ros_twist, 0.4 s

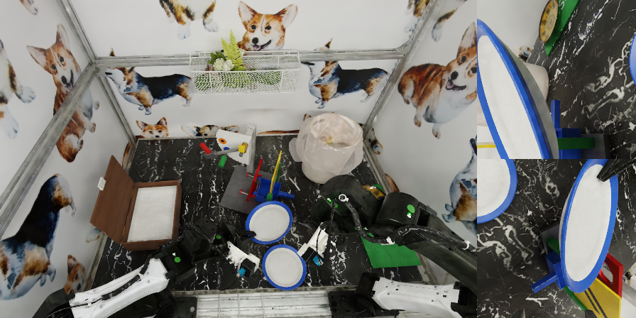R 146 -112 280, 33 44 -84, 44 71 55, 35. L 161 32 182, 35 -87 -35, -44 18 -88, 4. Camera -128 69 894, 63 -1 -77, -3 -100 -1

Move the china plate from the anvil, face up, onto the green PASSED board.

right_twist: {linear: {x: 0.002, y: 0.001, z: 0.003}, angular: {x: -0.01, y: 0.00, z: 0.01}}
right_gripper: {position: 0.035}
left_twist: {linear: {x: -0.001, y: -0.001, z: -0.001}, angular: {x: 0.01, y: 0.00, z: -0.01}}
left_gripper: {position: 0.000}
